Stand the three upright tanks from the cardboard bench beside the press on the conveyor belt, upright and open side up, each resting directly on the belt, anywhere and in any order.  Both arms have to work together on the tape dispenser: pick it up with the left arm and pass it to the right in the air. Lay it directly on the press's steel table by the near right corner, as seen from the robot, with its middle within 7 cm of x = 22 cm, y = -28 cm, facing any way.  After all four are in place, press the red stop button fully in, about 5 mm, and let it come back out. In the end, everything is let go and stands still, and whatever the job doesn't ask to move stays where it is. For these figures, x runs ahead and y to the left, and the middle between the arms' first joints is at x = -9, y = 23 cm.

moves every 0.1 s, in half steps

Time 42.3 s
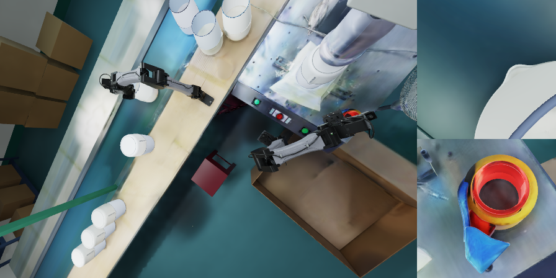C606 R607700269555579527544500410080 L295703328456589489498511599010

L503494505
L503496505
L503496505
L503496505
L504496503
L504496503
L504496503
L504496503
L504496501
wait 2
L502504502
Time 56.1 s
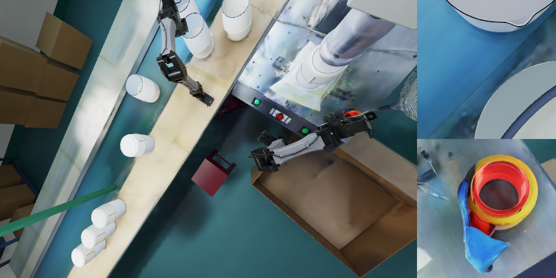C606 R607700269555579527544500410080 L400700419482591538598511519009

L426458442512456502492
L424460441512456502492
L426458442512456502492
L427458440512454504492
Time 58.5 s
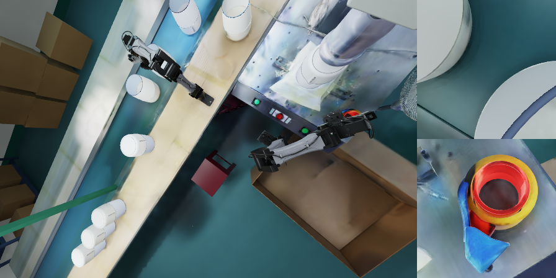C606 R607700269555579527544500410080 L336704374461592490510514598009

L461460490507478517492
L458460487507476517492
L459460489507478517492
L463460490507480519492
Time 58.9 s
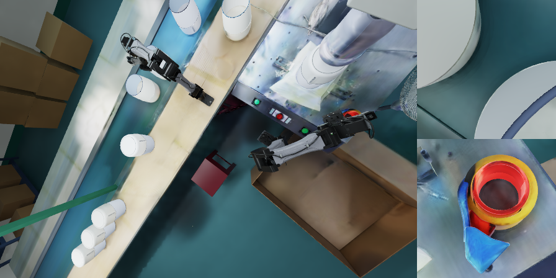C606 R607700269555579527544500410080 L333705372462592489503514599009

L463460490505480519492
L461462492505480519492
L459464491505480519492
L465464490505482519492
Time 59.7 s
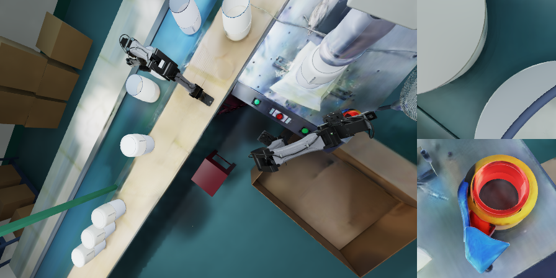C606 R607700269555579527544500410080 L331706371462592487498513599009

L472462496503488519492
L474464496503490517492
L482468501504494515492
L491478503505498509492
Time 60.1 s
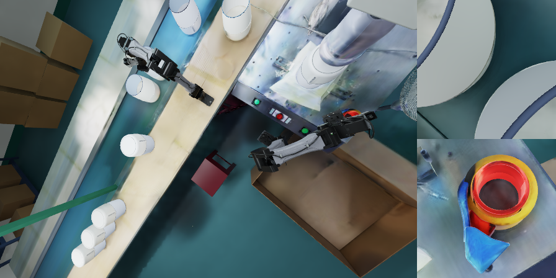C606 R607700269555579527544500410080 L327702370457589485492513599009

L498488502
L504492503
L504492503
L504492503
L504492503
L504492503
L504492503
L504492503
L502494502
L502494502
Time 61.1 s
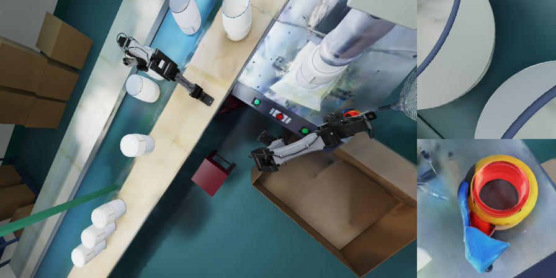C606 R607700269555579527544500410080 L327701370456589486492512599009

hold
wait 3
L502514502
L502528500
L502532500
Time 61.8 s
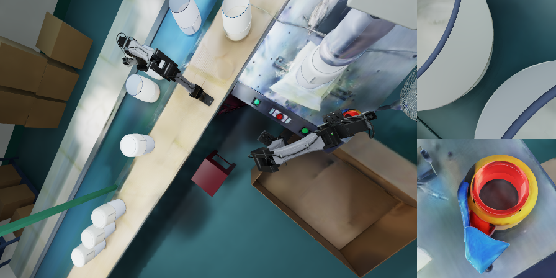C606 R607700269555579527544500410080 L326701370455588486492511599009

L504536499
L506536499
L506534499
L507532497
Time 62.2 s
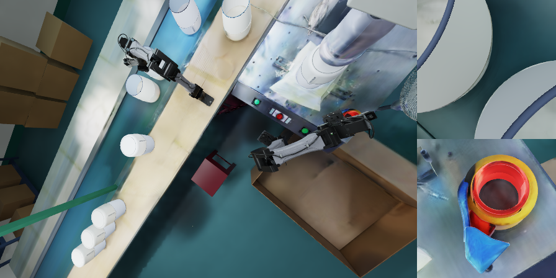C606 R607700269555579527544500410080 L326703371455588487492511599009

L507532497
L507530497
L507530497
L507528497
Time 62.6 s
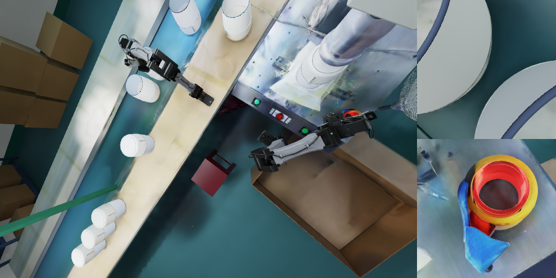C606 R607700269555579527544500410080 L326705371455588487492511599009

L507526495
L507524495497500495538
L507524495497500495538
L511526494495500493526
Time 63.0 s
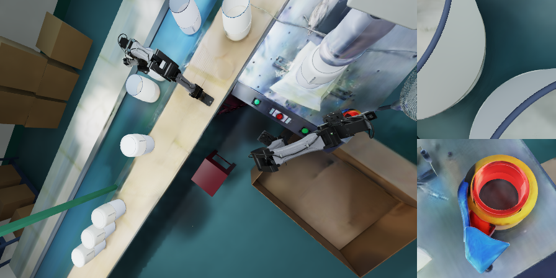C606 R607700269555579527544500410080 L325702372451587490491507599045

L516540488492500487500
L518546487490500484500
L518544489490500484500
L527514494492500487500
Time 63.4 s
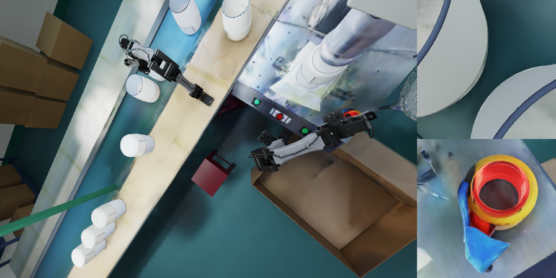C606 R607700269555579527544500410080 L326704371452587489491508599045

L535484499494500489500
L546450503493500495500
L555416513496502501500
L563384514496502514500
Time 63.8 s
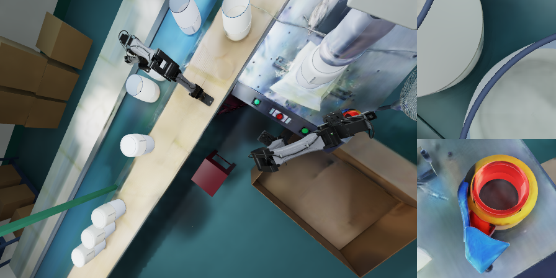C606 R607700269555579527544500410080 L331699374455588489493509599045

L572362504495500521500
L555390487493496519500
L532432475492494513500
L515474468489492504500
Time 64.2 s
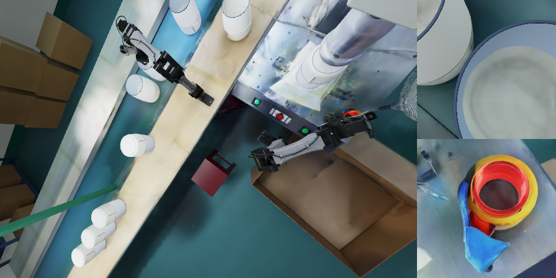C606 R607700269555579527544500410080 L338685377448585491495507600045

L506488475488494502500
L504488478491494503500
L501486482491494503500
L500486486493496503500
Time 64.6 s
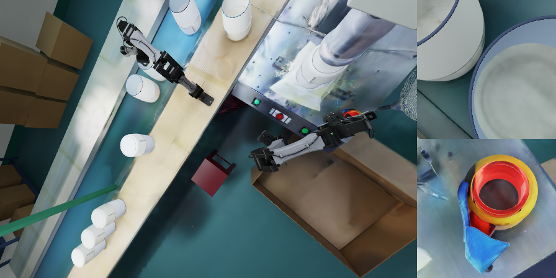C606 R607700269555579527544500410080 L339685374448584487492510599045

L499488492
L499496496
hold
hold
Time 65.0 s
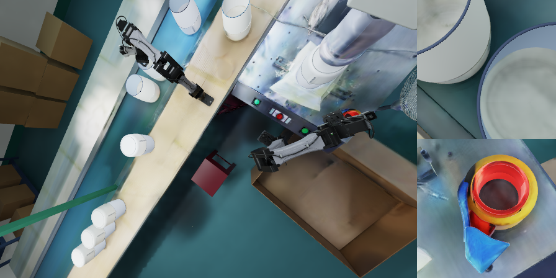C606 R607700269555579527544500410080 L339683373447584486491512599045

hold
L499502504
L499502504
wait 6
L502502511500504500500
L513502534500514498500
L527502571502530498500
L547502611501550496500
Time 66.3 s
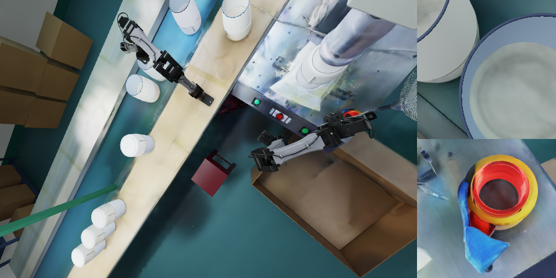C606 R607700269555579527544500410080 L342683379446584489499512599045

L570502645501568496500
L598500674503584494500
L627500693505596495500
L660498700507606495500
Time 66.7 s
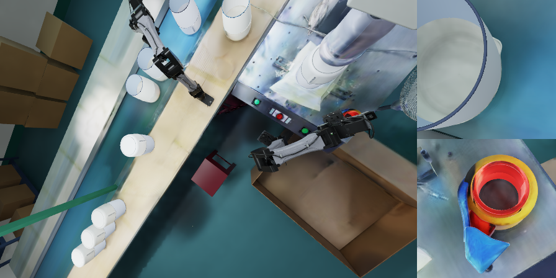C606 R607700269555579527544500410080 L359684405448585510540514591045

L693496697509614495500
L726494682509618495500
L751490662509622495500
L675490607509586497500
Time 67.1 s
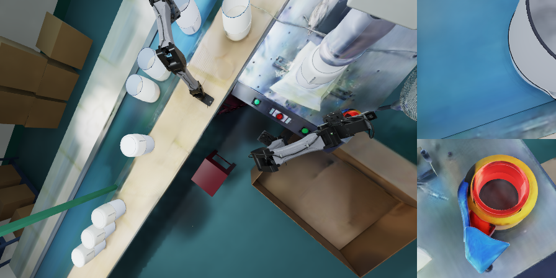C606 R607700269555579527544500410080 L397684431464586537584512552045

L685490587511586498500
L706488570511590498500
L749486563513602496500
L774486544513606494500
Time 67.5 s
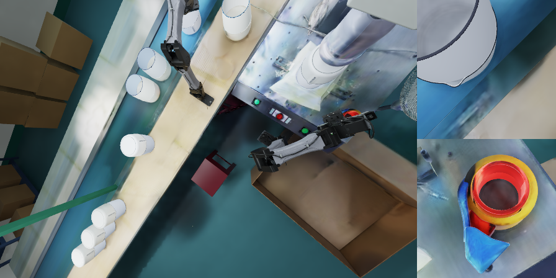C606 R607700269555579527544500410080 L430683438484585550599512510045

L746486519513596494500
L700484506513580494500
L656484501513564494500
L607484503511546494500
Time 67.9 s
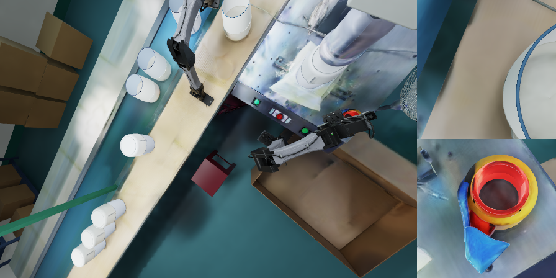C606 R607700269555579527544500410080 L460683436504584554596513473045

L565486511511528492500
L536486514509518491500
L526488516509512491500
L524488514508512491500
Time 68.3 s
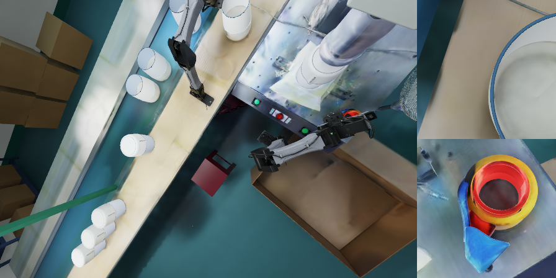C606 R607700269555579527544500410080 L463683436506584554594513469045

L524488514508512491500
L524490514508512491500
L520490511507510493500
L513494508505506495500
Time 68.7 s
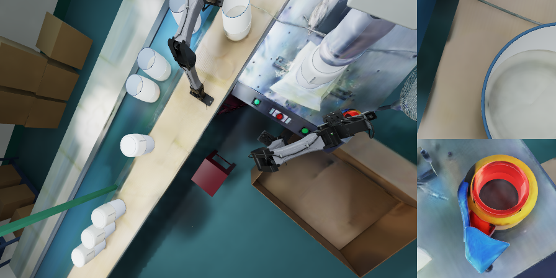C606 R607700269555579527544500410080 L465681438511582556593512465045

L505498505
hold
L498504500
L496504497
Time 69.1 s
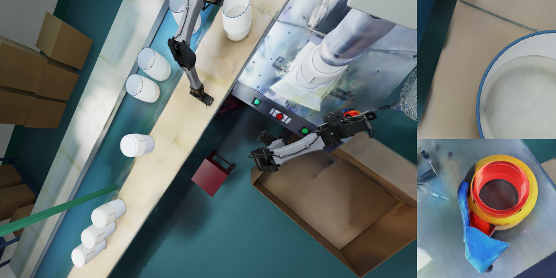C606 R607700269555579527544500410080 L466681438513581557593511464045

L496506497
L496506497
L496506497
L496504497
L496502499
hold
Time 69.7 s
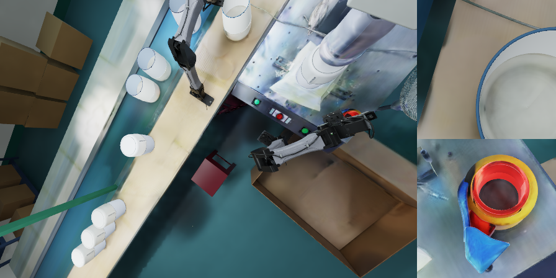C606 R607700269555579527544500410080 L466682438513581557593511464045

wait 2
L500522510491498505500
L503544521483496507500
L505566533478496509500
L505580533476496510500
L497556516483498507500
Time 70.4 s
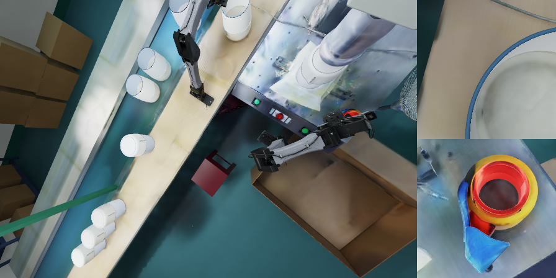C606 R607700269555579527544500410080 L469692443509586549592512463045

L495542517489498502500
L493532519
L496538524
L500538522
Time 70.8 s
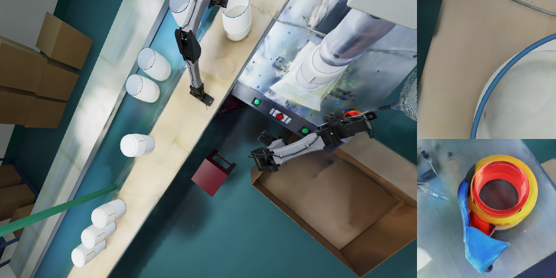C606 R607700269555579527544500410080 L468696446508587548592511464045

L503542521
L503538519
L503534519
L501534518
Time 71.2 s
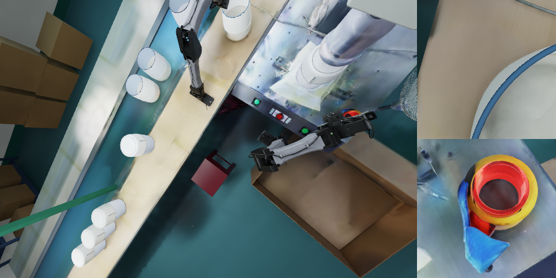C606 R607700269555579527544500410080 L469700447508588548593511464045

L501534518
L501534516
L501532516
L500532514
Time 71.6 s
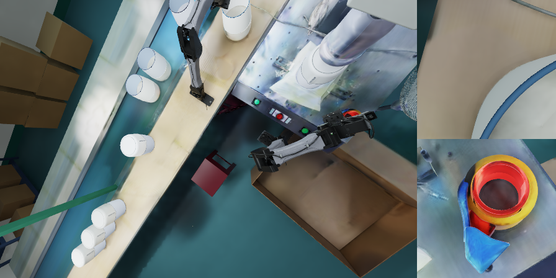C606 R607700269555579527544500410080 L469703449508587548593511464045

L498528512
L497522508
L499518508
L499518506
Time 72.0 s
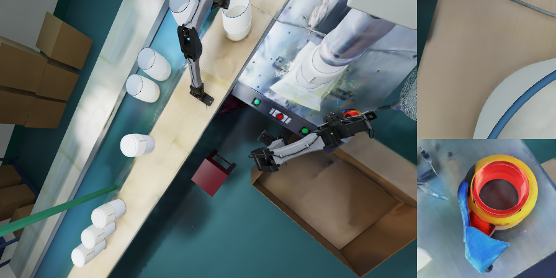C606 R607700269555579527544500410080 L469704450508587548593511464045

L497518504
L499518504
L497516504
L498510502
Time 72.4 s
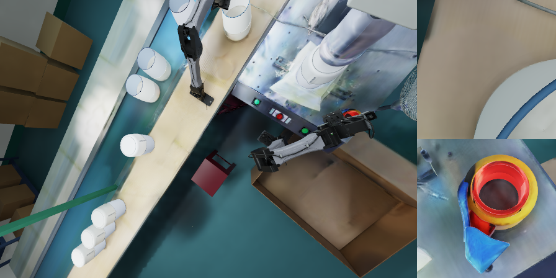C606 R607700269555579527544500410080 L469706450508588547593511464045

L500504500
hold
hold
hold
L500500500500500500460
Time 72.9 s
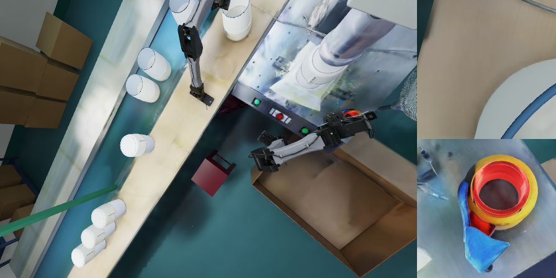C606 R607700269555579527544500410080 L469706450508588547592511463035

L500500500500500500460
L500500500500500502475
L500500500500500502492
L500500500500500500492
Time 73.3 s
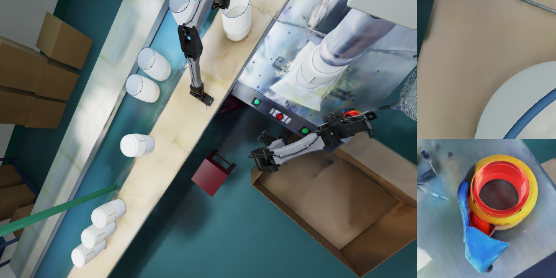C606 R607700269555579527544500410080 L469706451508588547592511463009

L500500500500500500492
L500478498
L498458498
L491438494
L483420491502498500492
L457420481504494499492
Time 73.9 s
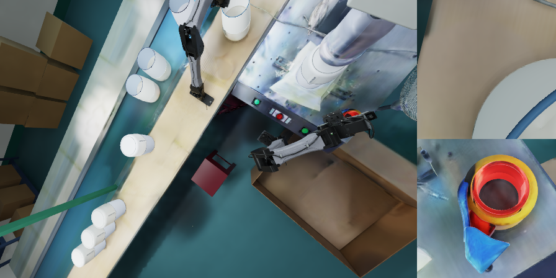C606 R607700269555579527544500410080 L468704450507590543592511462008

L433426475507490497492
L416438470509486495492
L409428463513486494492
L409422461515488496492
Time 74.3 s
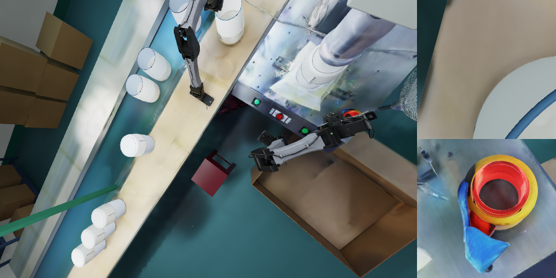C606 R607700269555579527544500410080 L456705445504592538594510467008

L414422468519488495492
L419422475521488495492
L421422477523488494493
L421422477523488494493
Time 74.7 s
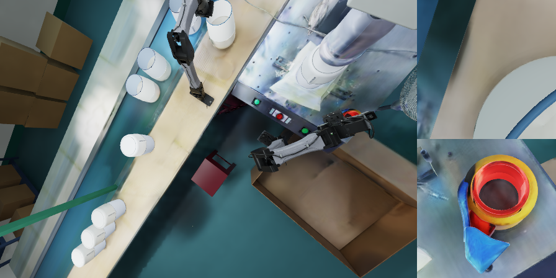C606 R607700269555579527544500410080 L442704440499593536596511473008

L422424479525488494493
R479508505497492504460 L424424480525488494493
R458518507493482507460 L428426480525490494493
R433528512488474510460 L430428481525490494493
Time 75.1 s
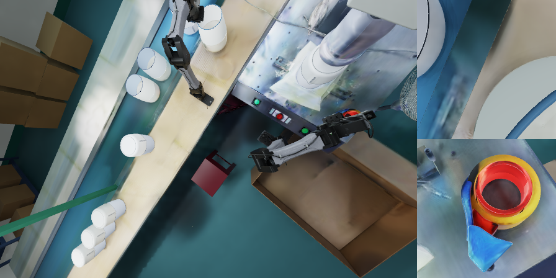C606 R606700270554579528547499412036 L428704435495593536597513481008

R415540511486468514460 L432428479526490492493
R407546509483466516469 L432428479526490492493
R406550505483466518493 L435430477524490492493
R406550507481466519500 L436432480524490492493
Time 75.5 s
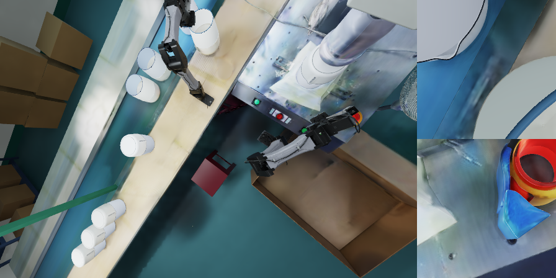C606 R594704273547583532561496421000 L414702430492593536599513489008

R404550505481466519500 L437436478523490494493
R406550503481466519500 L437440476523490494493
R407550497479468519500 L437440476523490496493
R410550496479470519500 L436438480525490496493
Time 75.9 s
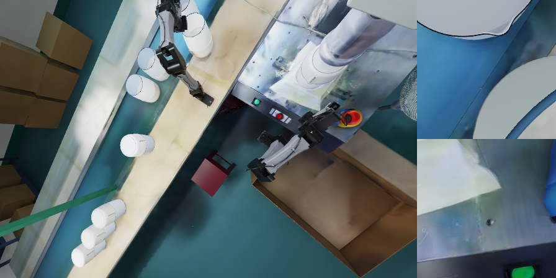C606 R581708276534587535576496435000 L401702425489593535599512497008

R410550494479470517500 L436438482525488496493
R413550488477472517500 L436440484525488498493
R415548486477476515500 L436440484525488498493
R417548487477478515500 L435442486525490498493
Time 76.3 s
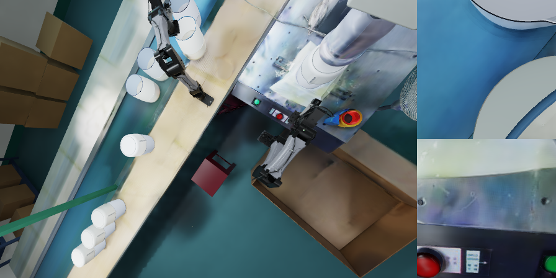C606 R568714279522591535588497452000 L387702421486593534599512507008

R419548485475478514500 L433442487524490500493
R422546483475480514500 L432440493524490500493
R426546482476480512500 L431440499524490502493
R428548482476482512500 L430440509524490502493
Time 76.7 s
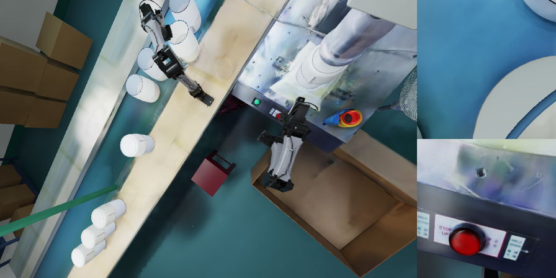C606 R555718281511594533595500469000 L374701417483593534598512515008

R428550482474482510500 L428440521524490502493
R455540480477490506500 L424446530522490502493
R481528479483500503500 L426450535520490501493
R503516480488508500500 L427456539520490501493
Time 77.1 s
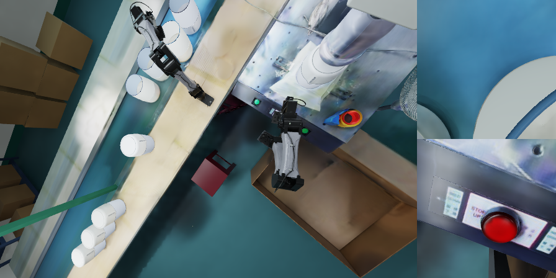C606 R547722281504596527598502478000 L360701418480592534596512523008

R505514481490508500500 L431462541520492501493
R505514481490506498500 L438468543518492501493
R505514481490506498500 L448468544518494501493
R505512483490504498500 L458464544520496503493
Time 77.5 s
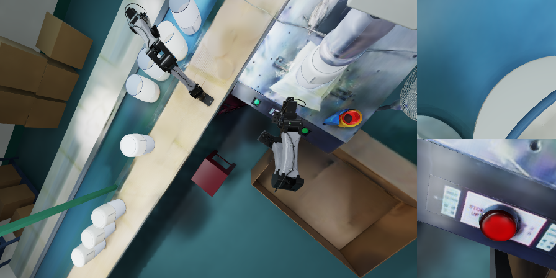C606 R547722280504597526597502476000 L350705422479592532595512528008

R503510484492502499500 L476456535520498503493
R502506488494502499500 L480452533520498503493
R502504490 L478448535521498505493
R501502494 L476450535521498505493
